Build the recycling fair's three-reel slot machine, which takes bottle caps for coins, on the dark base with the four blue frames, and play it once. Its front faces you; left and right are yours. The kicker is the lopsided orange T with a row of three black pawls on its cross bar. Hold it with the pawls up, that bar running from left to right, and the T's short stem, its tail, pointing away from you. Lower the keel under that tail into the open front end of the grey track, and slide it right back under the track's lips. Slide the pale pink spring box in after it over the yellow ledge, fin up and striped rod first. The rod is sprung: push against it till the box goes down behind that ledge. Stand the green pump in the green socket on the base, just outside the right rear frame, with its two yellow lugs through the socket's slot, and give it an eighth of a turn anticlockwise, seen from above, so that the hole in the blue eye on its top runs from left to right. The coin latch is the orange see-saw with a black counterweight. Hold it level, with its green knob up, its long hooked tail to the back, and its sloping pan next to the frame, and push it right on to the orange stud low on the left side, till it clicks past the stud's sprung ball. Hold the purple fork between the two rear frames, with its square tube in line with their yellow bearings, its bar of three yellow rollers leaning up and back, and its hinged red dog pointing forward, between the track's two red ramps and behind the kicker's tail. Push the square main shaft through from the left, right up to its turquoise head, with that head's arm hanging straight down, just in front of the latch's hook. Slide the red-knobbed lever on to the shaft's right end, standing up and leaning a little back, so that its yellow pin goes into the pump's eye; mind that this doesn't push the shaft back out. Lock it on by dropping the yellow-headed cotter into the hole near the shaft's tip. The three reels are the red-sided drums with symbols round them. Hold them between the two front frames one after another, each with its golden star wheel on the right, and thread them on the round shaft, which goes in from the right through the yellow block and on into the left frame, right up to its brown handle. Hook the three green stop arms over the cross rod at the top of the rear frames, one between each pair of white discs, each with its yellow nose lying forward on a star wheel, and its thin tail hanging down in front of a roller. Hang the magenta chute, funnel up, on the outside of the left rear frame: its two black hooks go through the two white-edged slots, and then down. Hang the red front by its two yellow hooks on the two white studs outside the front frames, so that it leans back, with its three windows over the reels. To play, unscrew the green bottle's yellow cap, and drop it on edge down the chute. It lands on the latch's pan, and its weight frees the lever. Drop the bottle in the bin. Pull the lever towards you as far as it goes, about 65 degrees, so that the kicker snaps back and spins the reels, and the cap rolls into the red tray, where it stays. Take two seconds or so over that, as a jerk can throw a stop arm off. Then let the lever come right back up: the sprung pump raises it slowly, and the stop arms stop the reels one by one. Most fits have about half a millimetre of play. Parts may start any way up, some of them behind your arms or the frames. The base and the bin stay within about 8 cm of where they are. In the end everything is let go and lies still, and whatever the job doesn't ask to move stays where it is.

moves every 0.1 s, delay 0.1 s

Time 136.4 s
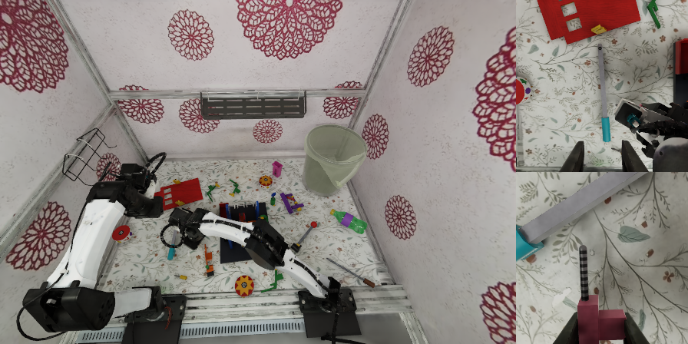C549 R435712333470595512544503590036 L410666342499595532600500503030

R499490501
R499495500
hold
hold
hold
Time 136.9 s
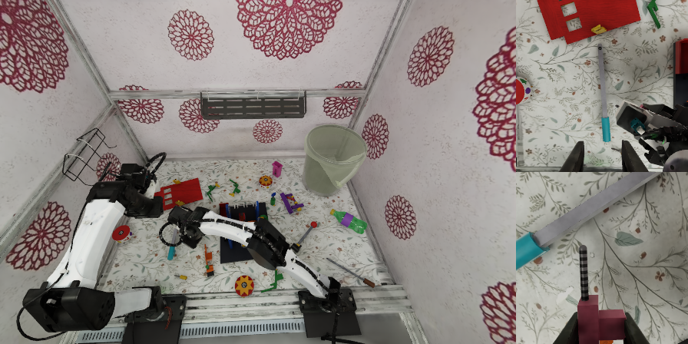C549 R434709334468594514544502590036 L410666342499595531600500503030

R508492501500502500490
R515483501
R530467502500505500490
R542456504499508500490
R552453507499511499490
R555456507499512498490
R555466505498512496490
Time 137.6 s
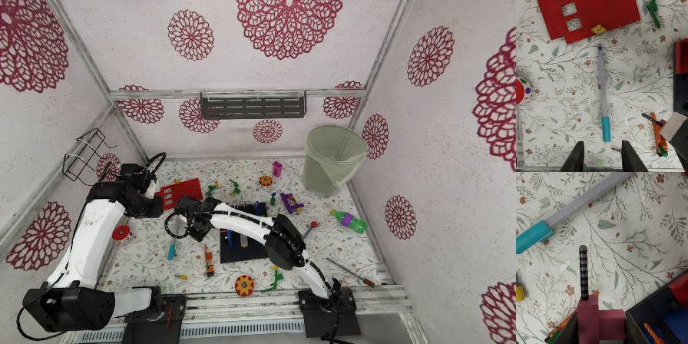C549 R446691335466592517550502586036 L409666342499595531600500503030

R554475502497511495490
R554482501496512494490
R555485501496512494490
R553488502497513495490
R550491502497512495490
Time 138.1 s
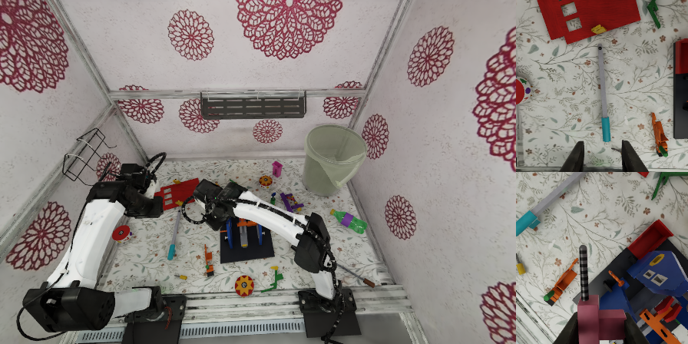C549 R465673337469592522562502579036 L409666342499595531600500503030

R546495501497512495490
R545499502496513495490
R547504502496513495490
R549505502496514495490
R537507501497511496490
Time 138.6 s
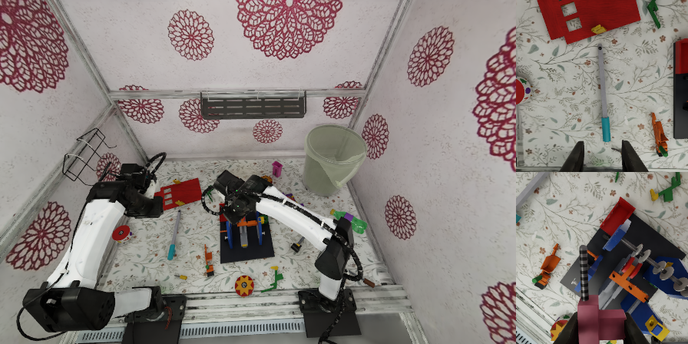C549 R482666339473593526573502568036 L409666342499595531600500503030

R536509502497511496490
R538513502497512496490
R546516503496515496490
R535514503497512496490
R534514503497512497490
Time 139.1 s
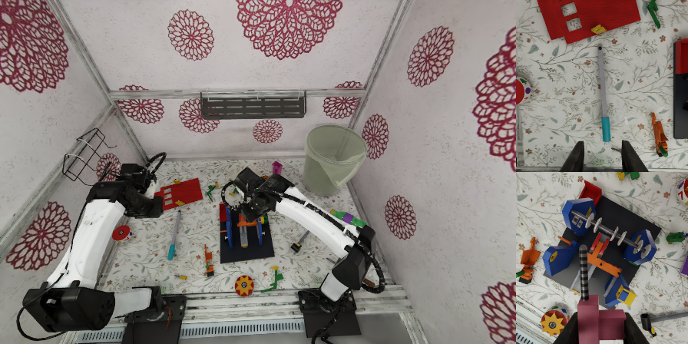C549 R498664340478593529582502556036 L409666342499595531600500503030

R536518503497513497490
R544523503496516497490
R533518504498512497490
R528522505499512498490
R528529506499512498490
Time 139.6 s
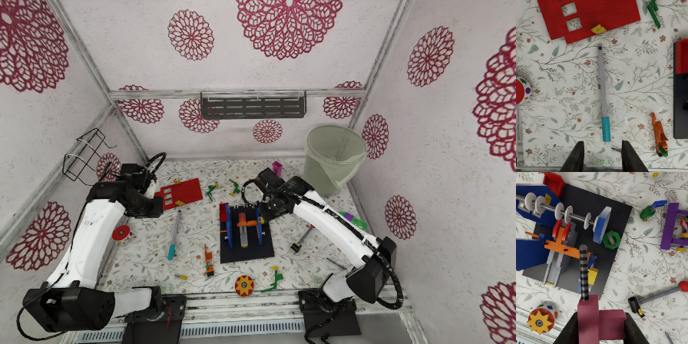C549 R512666340484593532590501543036 L409666342499595531600500503030

R535538506498515498490
R526529507499512498490
R519531508500511499490
R516537508500511500490
R521548507499513499490
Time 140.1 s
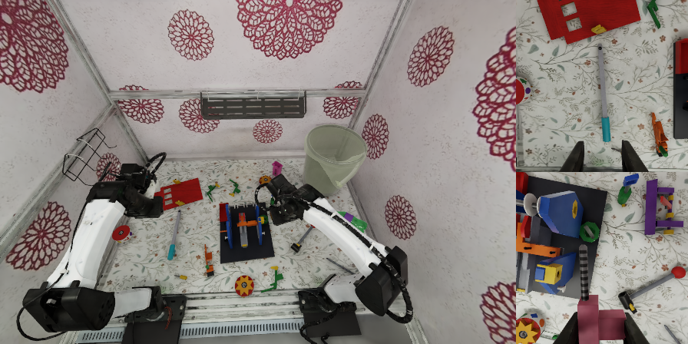C549 R523674340490594533596500529036 L409666342499595531600500503030

R516538507499510499490
R511537509501509499490
R509540509502509500490
R513550507501511500490
R511540506500509499490
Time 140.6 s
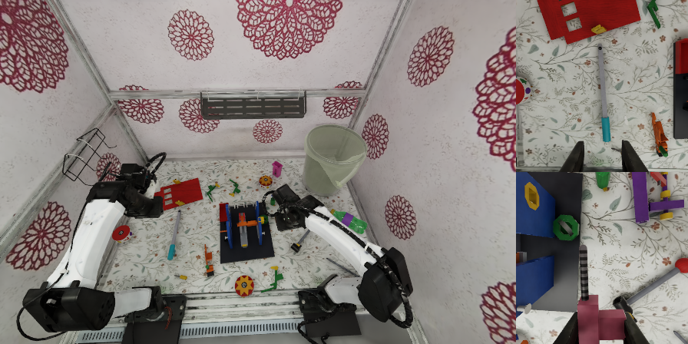C549 R529688340494594533598500518036 L409666342499595531600500503030

R508539508501508500490
R505541509502508500490
R506539505500507499490
R506535504499506499490
R504528506500505499490
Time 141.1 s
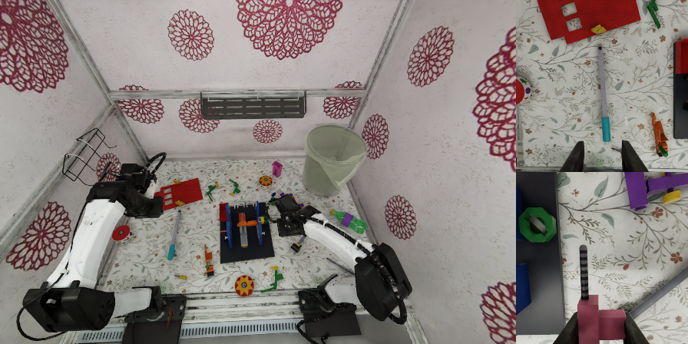C549 R532700340496594534599500510036 L409666342499595531600500503030

R505529504499505499490
R506531501498505498490
R506534500497504498490
R505536500498504497490
R505534500498503497490
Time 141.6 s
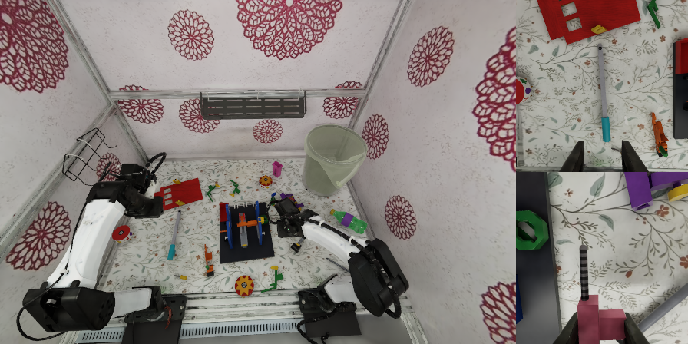C549 R532706342496593535600501507036 L409666342499595531600500503030

R505531500498502498490
R504527500498502498490
R504526499498502498490
R505526498497502498490
R505526496497501498490
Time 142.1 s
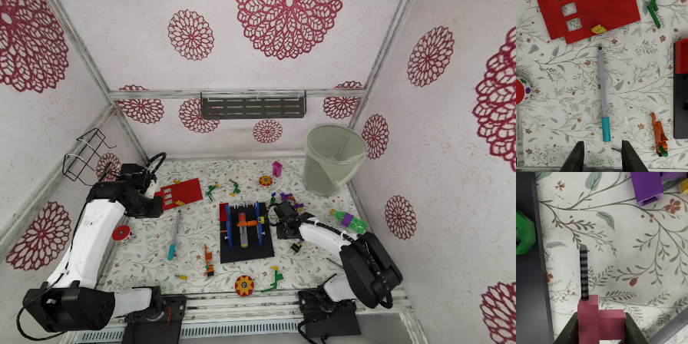C549 R532712343497593536600501506036 L409666342499595531600500503030

R505525496497501497490
R506525496497501497490
R506522496497501497490
R506519495497501497490
R506517495497501497490
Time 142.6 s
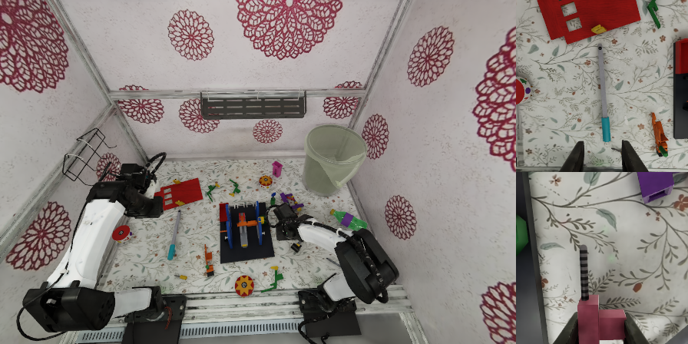C549 R532715343496593536600502506036 L409666342499595531600500503030

R506517494496501497490
R507517494496501497490
R507517493496501497490
R506515494497501497490
R504509497
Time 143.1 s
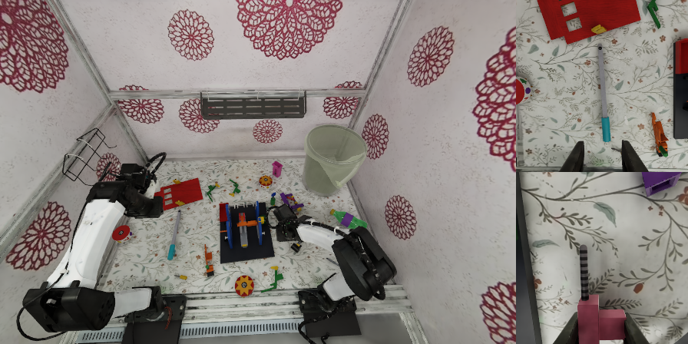C549 R533718342499594534600500505036 L409666342499595531600500503030

R502503500
hold
hold
hold
hold
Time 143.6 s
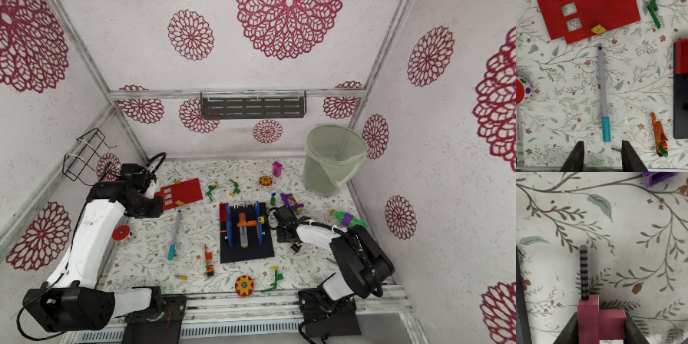C549 R533719342499594534600499505036 L409666342499595531600500503030

R500501499
R499502499
R498504499
R497505499
R497504500
R498502500
R499502499
R499502498
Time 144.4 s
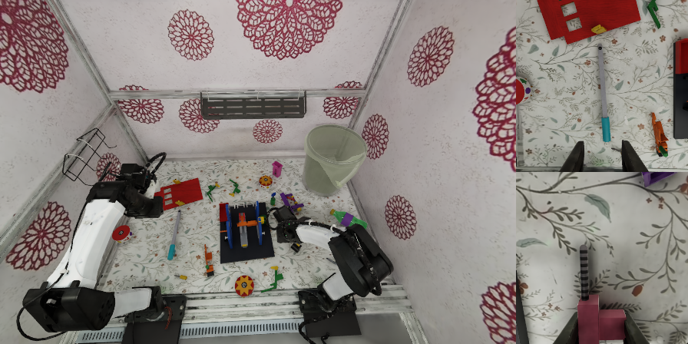C549 R533720342500594535600499504036 L409666342499595531600500503030

R499502498
R499502498
R499502498
R500500500500500500490
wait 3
R500500500500500500515
R500500500500500500515
R500500500500500500514
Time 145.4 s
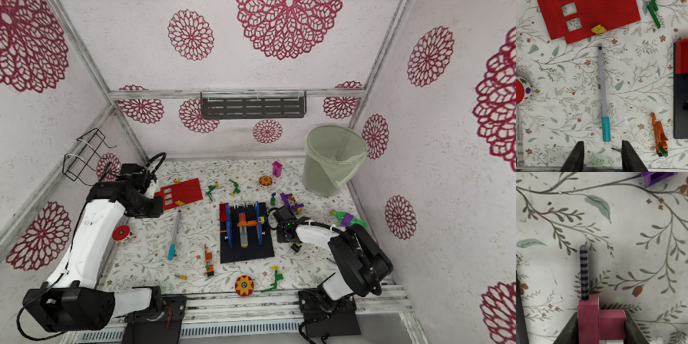C549 R533720342500594535600499504042 L409666342499595531600500503030

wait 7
R500497498
R500494497
R500485494
R500476490
R500463489
R499453490
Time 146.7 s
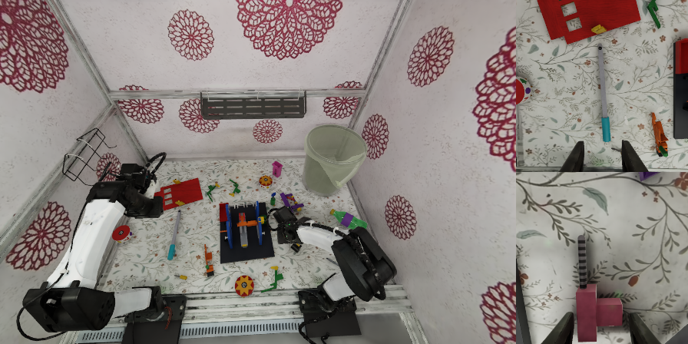C549 R534717340500594534600498504049 L409666342499595531600500503030

R500464495502499501509
R502481496502499501509
R503495496500499500505
R502498497
R501497498
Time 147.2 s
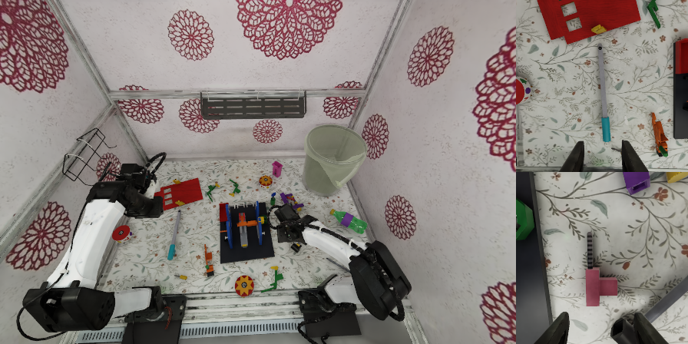C549 R534709338499593536600500504057 L409666342499595531600500503030

R501497499
R501497499
R500496499
R500496499
R500497499
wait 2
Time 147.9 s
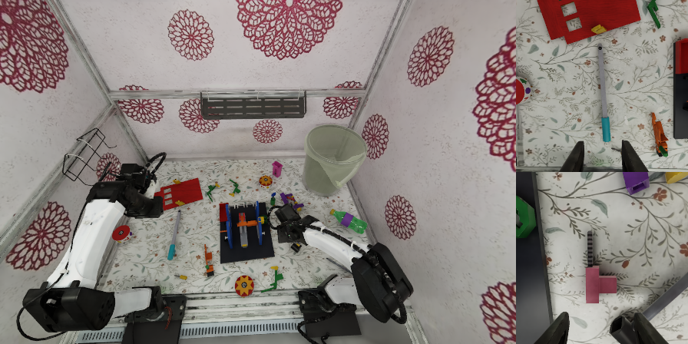C549 R534708338498593536600500505057 L409666342499595531600500503030

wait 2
R500505503
R500510505
R499516508499500501500
R499519511
R497518512
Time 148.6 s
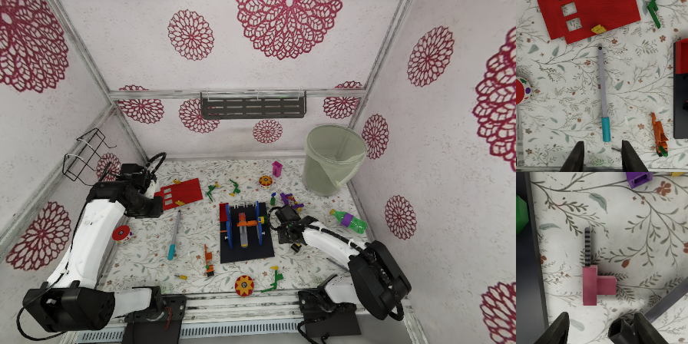C549 R535712338499594534600499506057 L409666342499595531600500503030

R496511511
R495509511502500502500
R497508511502501502500
R498510510
R498510509
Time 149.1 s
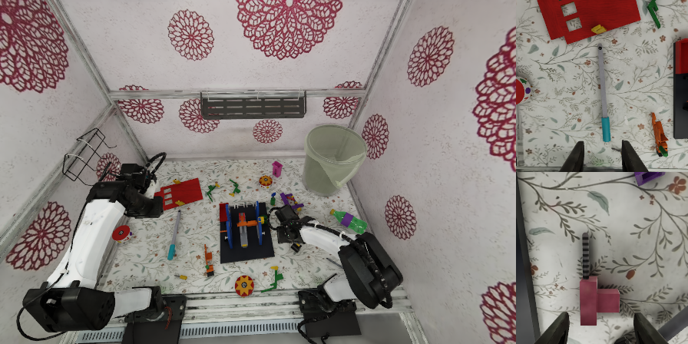C549 R534715340498594533600500506057 L409666342499595531600500503030

R498510509
R497510509
R498508508
R498505507
R498503506
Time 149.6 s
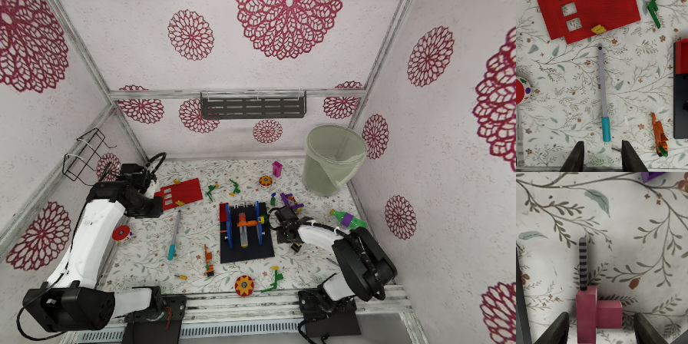C549 R534719341498594533600500505057 L409666342499595531600500503030

R499503505
R499503504
R499503503
R499501502
hold
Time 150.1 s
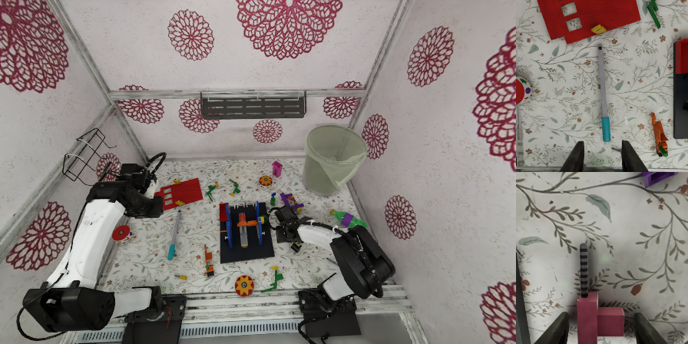C549 R533719342497594534600501505057 L409666342499595531600500503030

hold
hold
R501500499500500500460
R500500499500500500460
R500500500500500500461
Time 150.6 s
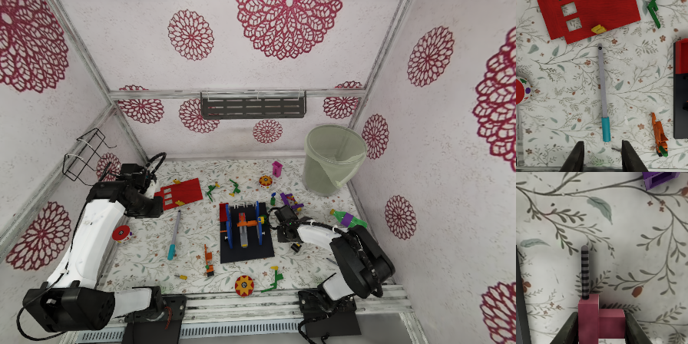C549 R533719342497594535600501505036 L409666342499595531600500503030

R501500500500500500465
R500500500500500500466
R501500500500500500466
R500498500
R500497499
R501488499
R501479499
R500467500
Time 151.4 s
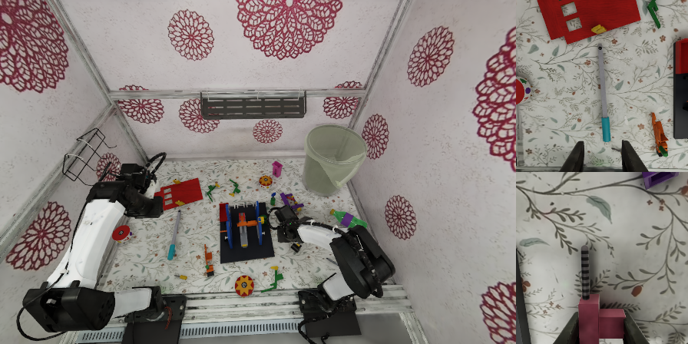C549 R534719341498594534600501505036 L409666342499595531600500503030

R498458503
R497465504
R499479501
R501491498
R501493499
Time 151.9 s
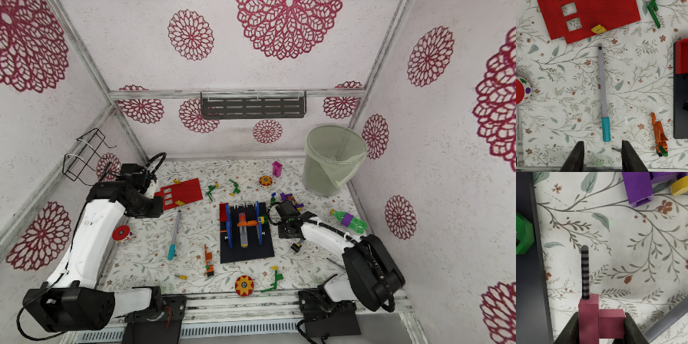C549 R533710342497594535600501505036 L409666342499595531600500503030

R499492502
R498492503
R497492504
R497493504
R498495502
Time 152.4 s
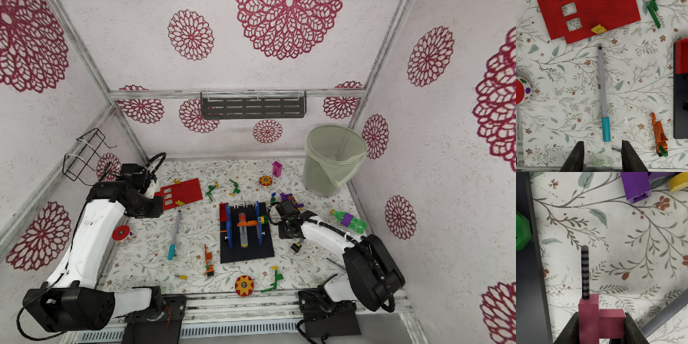C549 R534709342498594534600501505036 L409666342499595531600500503030

R499497501
hold
hold
hold
R495489497500499500490
R491479494500498500490
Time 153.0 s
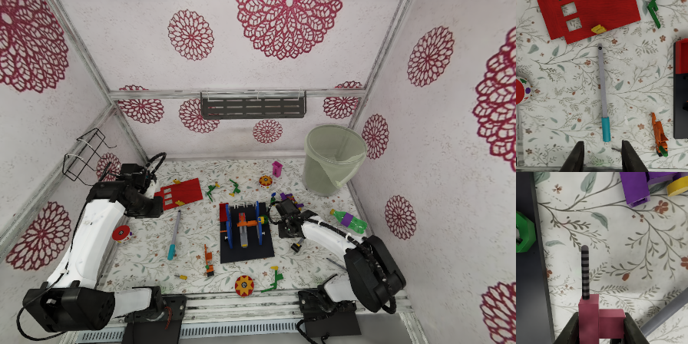C549 R534708342497594534600501505036 L409666342499595531600500503030

R485460489500496500490
R481448484500496500490
R480443480498496499490
R482445477497497498490
R483449475495497496490
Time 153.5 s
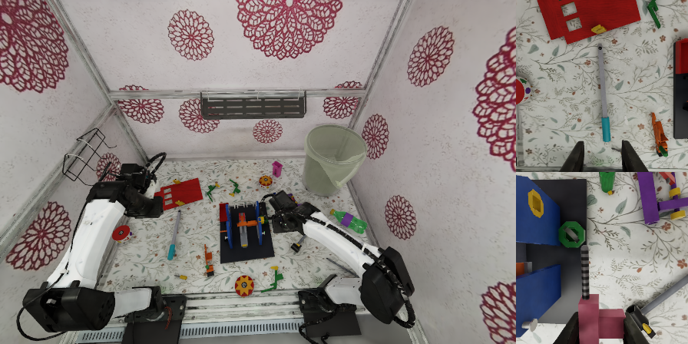C549 R523685340489592538599505516036 L409666342499595531600500503030

R483452475495497495490
R479454478495496494490
R476458481495496493490
R470464485495494492490
R465468488496493492490
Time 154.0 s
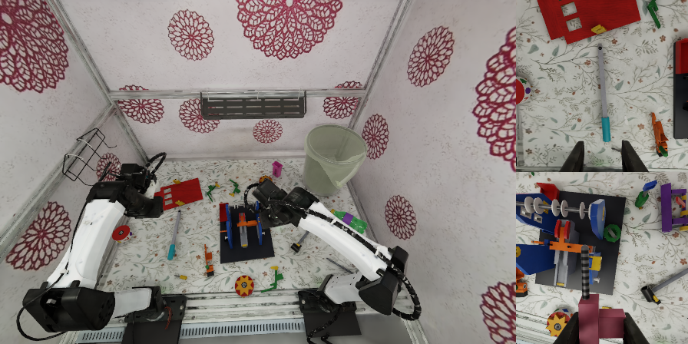C549 R508661332483592536596507528036 L409666342499595531600500503030

R465480493496493492490
R466491497497493492490
R468498500497493492490
R480503501498496493490
R477505503499495495490
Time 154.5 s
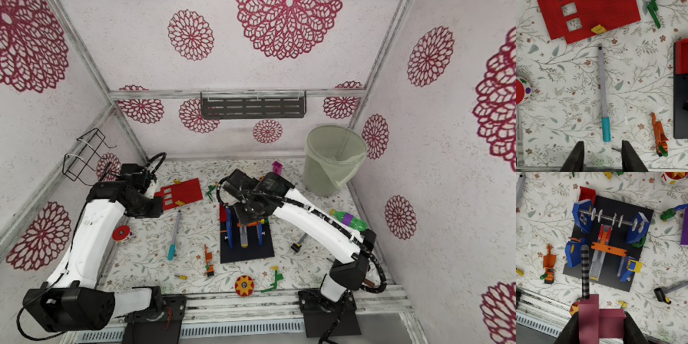C549 R491651331482593532592505539036 L409666342499595531600500503030

R473508504499493495490
R461507507500490496490
R470510506499492496490
R471515506499492495490
R470517506499492496490
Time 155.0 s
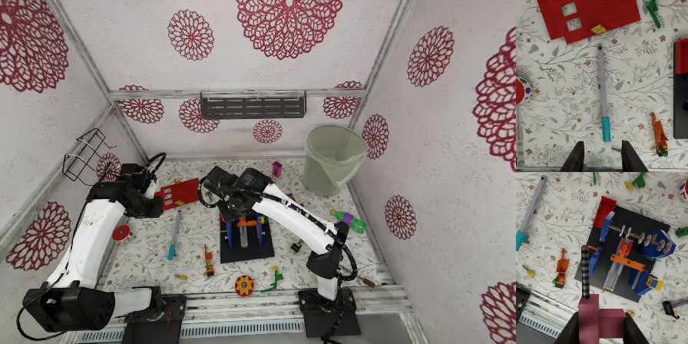C549 R481651332480593531588503547036 L409666342499595531600500503030

R460519509499490497490
R470519506498492496490
R472525507498492496490
R474529508498492496490
R468532511499491497490
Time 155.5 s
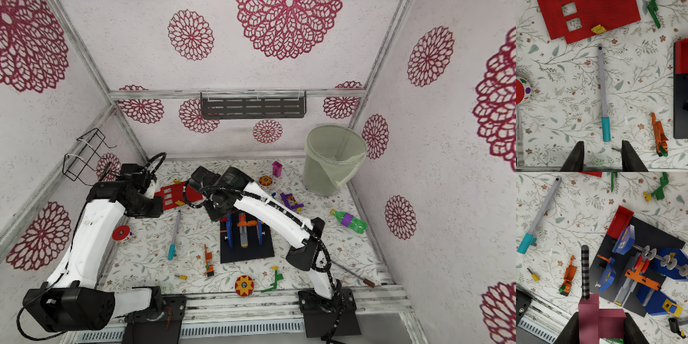C549 R469656335479593529583502555036 L409666342499595531600500503030

R473528509499493498490
R472531511500493499490
R472532513500494500490
R468538517501493501490
R474534514500495500490
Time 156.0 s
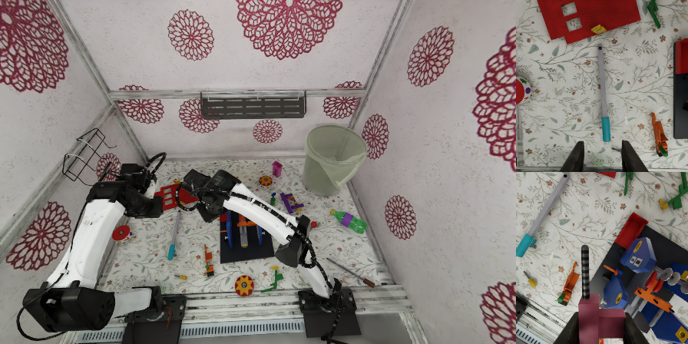C549 R461664339478594527579501562036 L409666342499595531600500503030

R474537515500495500490
R475540515500495500490
R472546517500494500490
R478540514500496499490
R480543515499496499490
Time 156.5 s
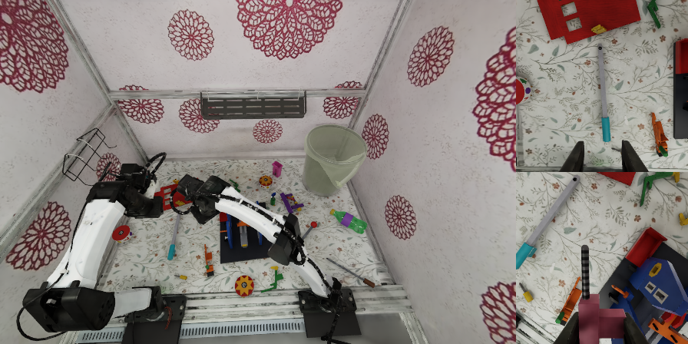C549 R452676343476594525574501567036 L409666342499595531600500503030

R480544517499496499490
R478549520500495500490
R483541517500497500490
R483540517500497500490
R483541517500497501490
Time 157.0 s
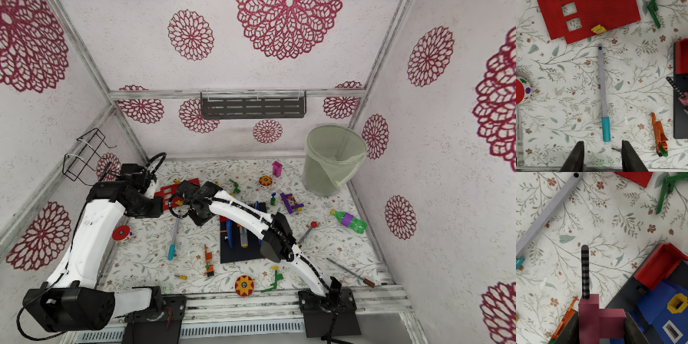C549 R447688347476594524571500571036 L409666342499595531600500503030

R482545518500496500490
R482547518500497500490
R483543518500497501490
R485535515501497501490
R487528513
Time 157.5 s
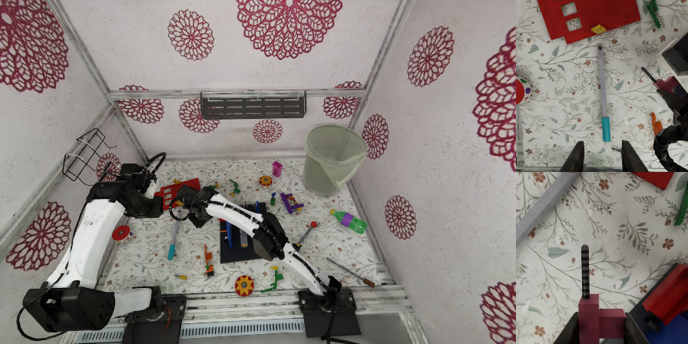C549 R442701352476594523568500573036 L409666342499595531600500503030

R490527510
R493528508
R496530506
R498530504
R498526504
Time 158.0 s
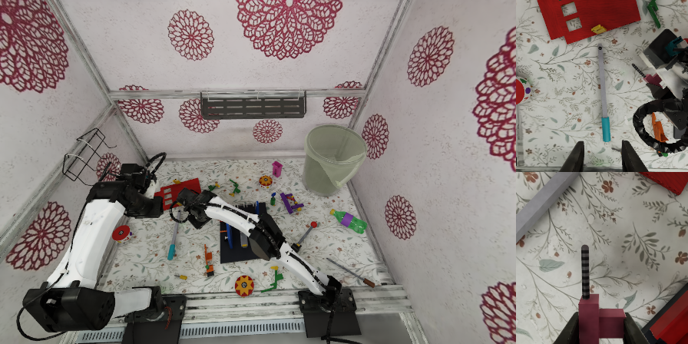C549 R439708354475594523567499575036 L409666342499595531600500503030

R498523504
R498520504
R498518504
R499518503
R500518503
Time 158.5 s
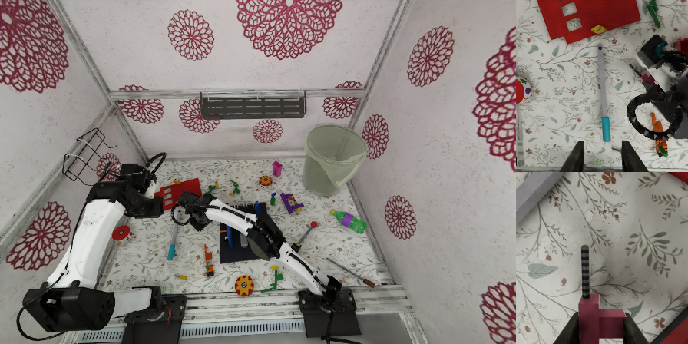C549 R439714354475594523567499575036 L409666342499595531600500503030

R500514502
R499509503
R499508503
R500508502
R500508502
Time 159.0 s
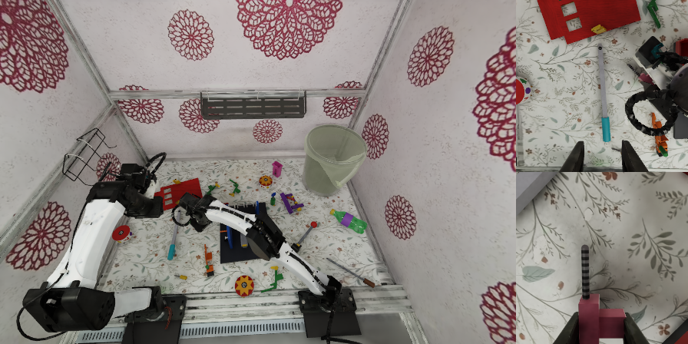C549 R439715354475594523567499575036 L409666342499595531600500503030

R501509502
R501509501
R502508501
R501503501
R500502501
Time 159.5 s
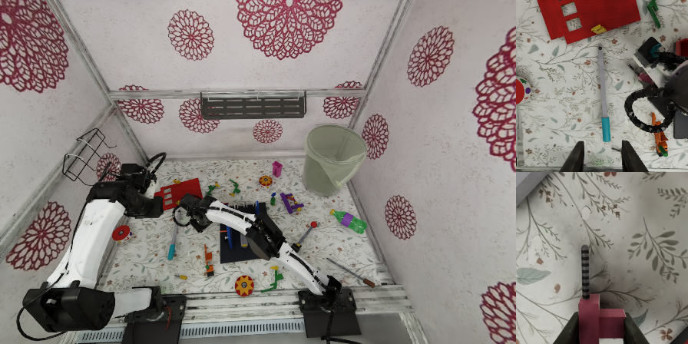C549 R439717355475594523567500574036 L409666342499595531600500503030

R501502500
R501502499
R500502499
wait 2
R500502499
R500503499
R500504500
R500506499
R500507499
R500509499
R500509500
R500509500
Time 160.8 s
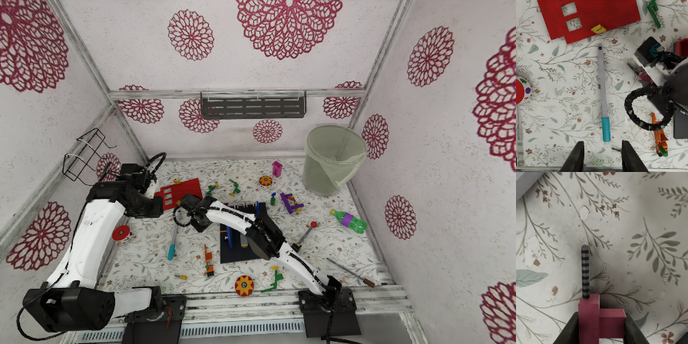C549 R439718355475594523567500574036 L409666342499595531600500503030

R500507500
R500507499
R500505499
R500505500
R500505499
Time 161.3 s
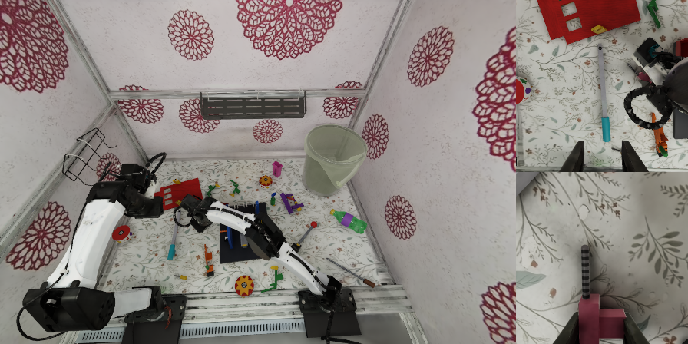C549 R439719355474594523567500574036 L409666342499595531600500503030

R500504499
R500503499
R500503499
R501503499
R501503499
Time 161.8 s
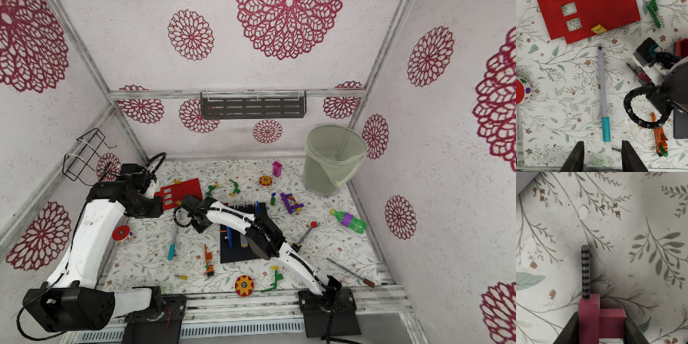C549 R439719355474594523567500574036 L409666342499595531600500503030

R501503499
R501503499
R501503499
R501503499
R501503499
R501503499
R501503499
R500500500
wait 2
R500499500
R501498500
R501497499
R502497499
R502497499
R502497499500500500515
R502497499500500500515
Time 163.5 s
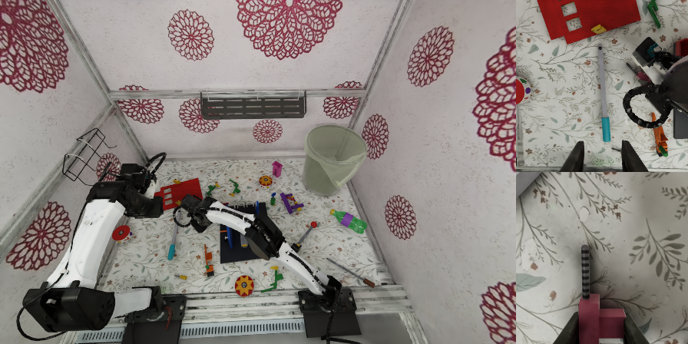C549 R439719355474594523567500574036 L409666342499595531600500503030

R502497499500500500514
R501495500
R501495500
R500496499
R500496499
R500496499
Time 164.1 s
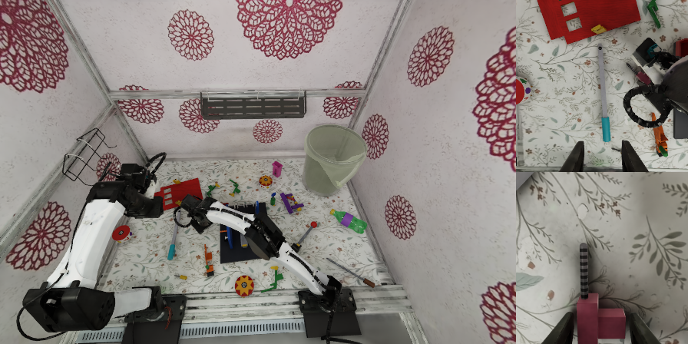C549 R439720355475594523567500574049 L409666342499595531600500503030

R501496499
R501496500
R500496500
R501496499
R500496499
